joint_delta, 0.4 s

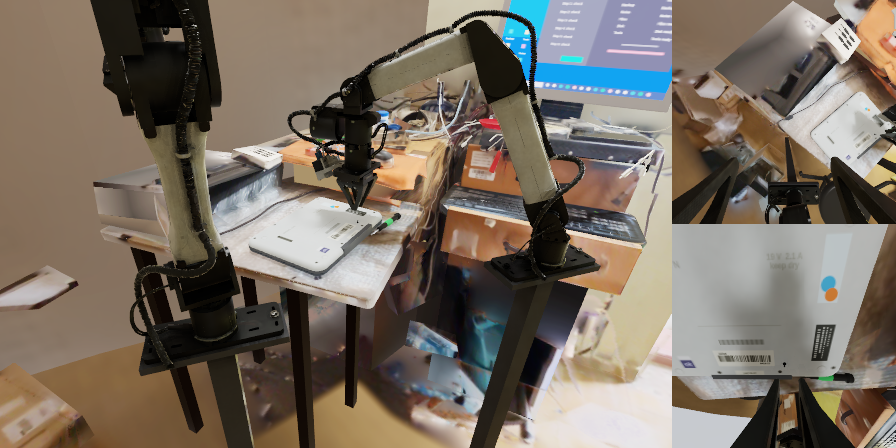R joints 50 118 95 -67 0 10, 252 -9 71, -1 0 -100, 64 -77 0, 20. L joints 12 77 99 -85 6 10, 273 350 311, 46 -1 -89, 0 -100 2, 94. Camera -446 256 421, 84 -26 -48, -30 -96 0

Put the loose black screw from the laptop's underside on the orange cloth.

R508493459533501508499
